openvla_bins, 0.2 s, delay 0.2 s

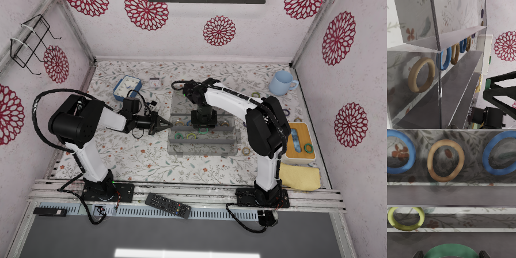R 42 -2 870, 1 52 86, 100 0 -1, 42. L -106 -17 909, 94 10 32, 32 -49 -81, 0. Camera 831, 0 -50 -86

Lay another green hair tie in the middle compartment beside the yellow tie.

128 136 141 128 128 128 83 128 128 128 128 128 128 0
